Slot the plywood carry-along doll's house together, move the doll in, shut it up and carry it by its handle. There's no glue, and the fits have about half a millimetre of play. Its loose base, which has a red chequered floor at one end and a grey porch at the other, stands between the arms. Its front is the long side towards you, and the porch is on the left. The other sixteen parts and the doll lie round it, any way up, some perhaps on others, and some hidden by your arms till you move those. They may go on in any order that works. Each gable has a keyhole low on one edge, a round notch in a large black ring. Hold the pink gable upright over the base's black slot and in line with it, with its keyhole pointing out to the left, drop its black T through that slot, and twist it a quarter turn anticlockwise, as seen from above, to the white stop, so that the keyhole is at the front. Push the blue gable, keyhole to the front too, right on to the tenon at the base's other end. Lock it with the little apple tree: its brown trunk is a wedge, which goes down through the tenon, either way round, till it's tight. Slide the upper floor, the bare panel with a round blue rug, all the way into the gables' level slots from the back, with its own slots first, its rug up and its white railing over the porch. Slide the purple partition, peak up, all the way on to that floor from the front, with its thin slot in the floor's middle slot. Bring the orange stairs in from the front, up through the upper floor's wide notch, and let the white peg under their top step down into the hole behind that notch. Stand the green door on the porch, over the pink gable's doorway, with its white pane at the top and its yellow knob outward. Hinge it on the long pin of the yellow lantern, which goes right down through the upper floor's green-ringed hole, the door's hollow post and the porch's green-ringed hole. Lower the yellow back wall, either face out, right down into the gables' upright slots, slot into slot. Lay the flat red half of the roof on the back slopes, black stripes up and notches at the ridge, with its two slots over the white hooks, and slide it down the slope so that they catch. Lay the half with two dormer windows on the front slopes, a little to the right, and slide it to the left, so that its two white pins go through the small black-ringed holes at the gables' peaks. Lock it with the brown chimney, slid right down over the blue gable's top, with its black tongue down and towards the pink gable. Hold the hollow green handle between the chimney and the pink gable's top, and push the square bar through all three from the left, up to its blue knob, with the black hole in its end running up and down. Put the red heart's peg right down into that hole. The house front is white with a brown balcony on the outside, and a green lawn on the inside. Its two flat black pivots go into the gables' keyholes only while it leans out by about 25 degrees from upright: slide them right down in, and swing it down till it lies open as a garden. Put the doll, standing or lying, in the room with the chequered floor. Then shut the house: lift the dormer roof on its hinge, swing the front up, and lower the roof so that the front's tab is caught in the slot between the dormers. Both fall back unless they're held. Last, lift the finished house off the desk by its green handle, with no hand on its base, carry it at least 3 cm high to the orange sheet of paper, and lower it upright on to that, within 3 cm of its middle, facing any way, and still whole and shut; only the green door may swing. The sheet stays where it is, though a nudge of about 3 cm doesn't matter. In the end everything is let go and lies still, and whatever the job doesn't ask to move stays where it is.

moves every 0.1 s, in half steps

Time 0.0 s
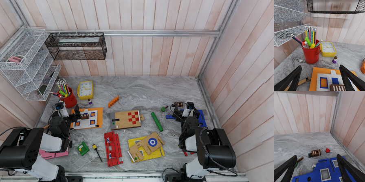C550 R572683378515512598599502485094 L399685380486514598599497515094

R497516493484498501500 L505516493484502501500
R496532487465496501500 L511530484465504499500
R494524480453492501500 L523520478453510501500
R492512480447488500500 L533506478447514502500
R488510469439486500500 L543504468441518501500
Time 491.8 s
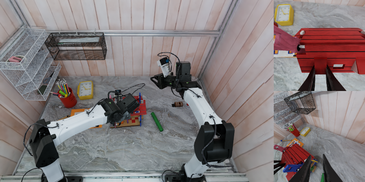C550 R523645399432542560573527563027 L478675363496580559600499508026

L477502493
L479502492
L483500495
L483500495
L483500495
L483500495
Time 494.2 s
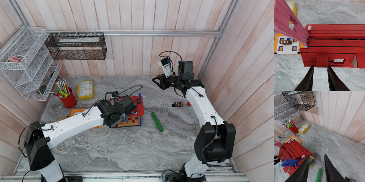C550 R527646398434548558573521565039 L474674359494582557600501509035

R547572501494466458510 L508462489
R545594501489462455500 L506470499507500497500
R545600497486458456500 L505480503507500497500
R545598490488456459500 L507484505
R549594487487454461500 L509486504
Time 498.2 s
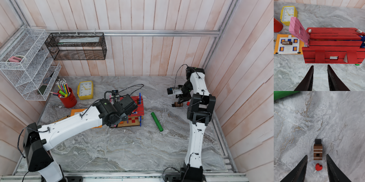C550 R569700401475597496492502600044 L475669358495580560600499509035

R499496504
R499496504
R499496504
R499496504
R499496504
R499498504
R497498504
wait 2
R498516510504500499500
R496532520509500498500
R493548515506500499500
R492550509
R493540507
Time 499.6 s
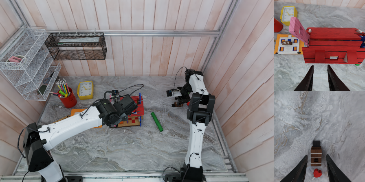C550 R569706402475597497492501600044 L475669358495580560600499509035

R493528507
R491518506504500499500
R491512504
R490512500500500500500
R489510496
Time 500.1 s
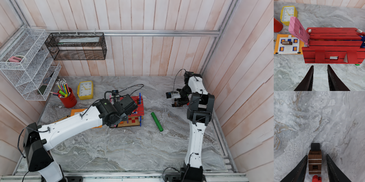C550 R569711403475597498492500600044 L475669358495580560600499509035

R489512496
R487518491
R488520489496500501500
R489512494
R490502500
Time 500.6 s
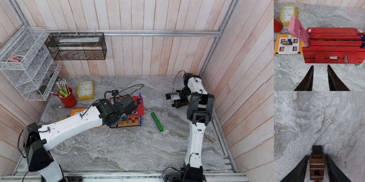C550 R568713401475597497492501600044 L475669358495580559600499509035

R490502500
R490502500
R490502500
R490502500
R492502500
R494502499
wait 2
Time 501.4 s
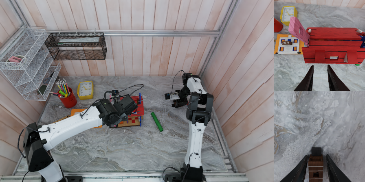C550 R567714402475597497492501600044 L475669358495580559600499509035

hold
hold
hold
R500498500500500500473
R500498500500500500473
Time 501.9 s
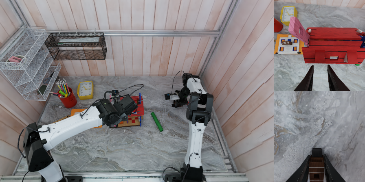C550 R567714401475597496492502600030 L475669358495580559600499509035

R500498500500500500485
R500498500500500500490
R500498500500500500490
R500498500500500500490
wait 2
R498476489496502501490 L509484494496508497500
R496454481489504502490 L520468490495514493500
R491426482489512504490 L531454496497520485500
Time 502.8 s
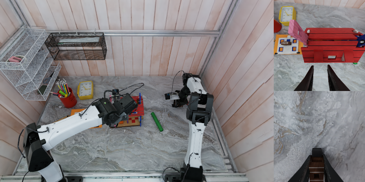C550 R567713400475597494493504600028 L476668358497581559600498507035

R486404487493518507490 L538450501498526479500
R484404487493522507490 L538454503500528478500
R477400483492530511490 L535448507503526474500
R470392486496540511490 L532438512507524473500
R472406486496536509490 L524436513509520473500
